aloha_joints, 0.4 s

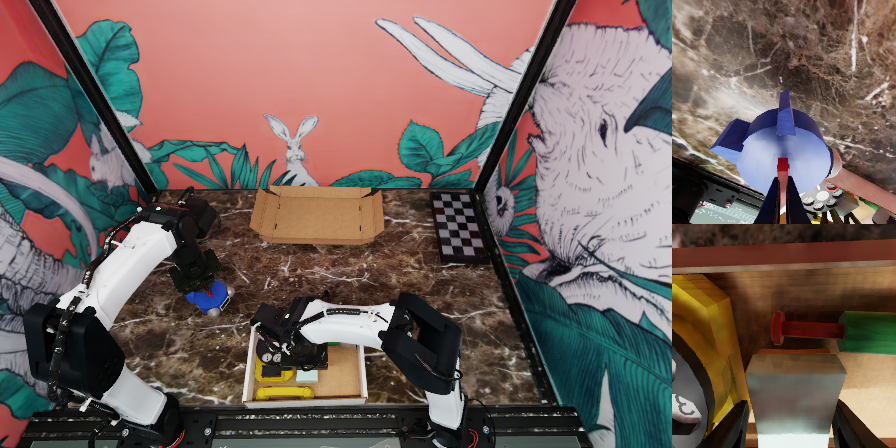R joints 67 108 74 -55 1 67, 137 6 29, 0 -1 -100, 1 -100 1, 56. L joints -13 92 83 -81 0 -48, 272 240 153, 0 1 -100, 56 -83 -1, 7. Camera -126 -58 870, 64 -1 -77, -1 -100 0
[-0.231, 1.600, 1.449, -1.416, -0.007, -0.835, 0.07, 1.169, 1.890, 1.284, -0.960, 0.020, 1.163, 0.58]

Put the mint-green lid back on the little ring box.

[-0.420, 1.558, 1.479, -1.474, -0.013, -0.837, 0.00, 1.159, 1.800, 1.533, -1.299, 0.021, 1.158, 0.58]
